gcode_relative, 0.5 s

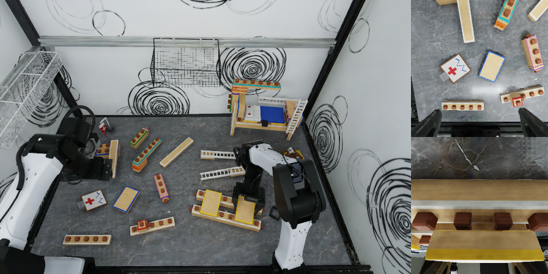R 214 -209 65, -47 12 -87, -25 -97 1, 64. L 265 291 227, 26 0 -97, 0 -100 0, 90. Camera -131 -49 897, 64 -2 -77, -1 -100 1

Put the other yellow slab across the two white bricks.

T1 G91 G1 X-0.4 Y0.2 Z-1.0 A0.0 B0.2 C0.1 S22.2
